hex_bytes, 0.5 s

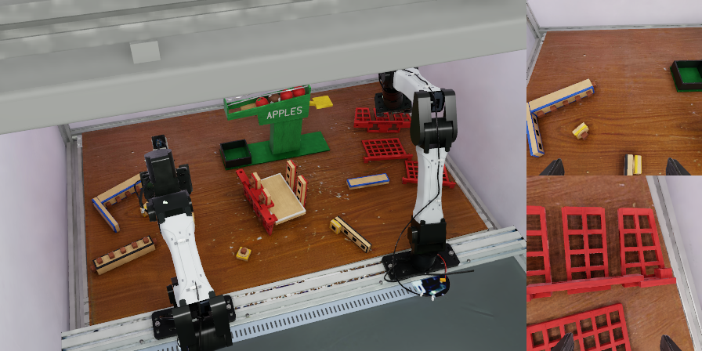R 429 1052 1230, 27 88 39, 96 -26 -8, 61. L -225 912 828, -20 51 84, 97 -2 24, 65. Camera 1164, 1 74 67, 100 -1 0

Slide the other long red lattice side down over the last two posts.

8B77D896895D88F86451B80080080080080080044D
